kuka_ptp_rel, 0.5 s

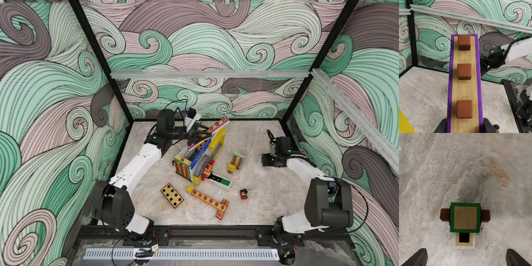R joints -5 87 54 -30 1 -2, 350 -336 78, 44 -6 -90, -5 -100 4, 75. L joints -21 87 75 -1 63 1, 329 23 357, 12 -99 -10, -98 -13 17, 31. Camera -116 52 876, 65 1 -76, 0 -100 -1

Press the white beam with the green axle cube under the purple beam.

R: PTP_REL {A1 -0.01, A2 6.35, A3 9.97, A4 -11.16, A5 -0.24, A6 1.52}
L: GRIP(0.0)
